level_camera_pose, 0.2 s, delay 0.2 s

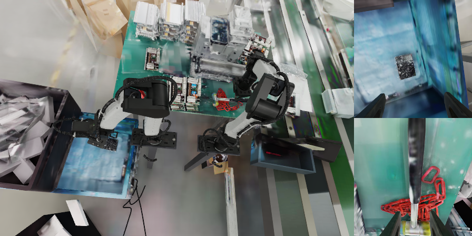R 430 803 491, 6 100 0, 4 -1 -100, 38. L -212 896 284, -23 94 24, 32 -16 93, 80. Camera 875, 14 91 39, 99 -16 0
R608701373506600500504499400038 L447724321477594524532484593080

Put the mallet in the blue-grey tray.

R607710372506600499503499400038
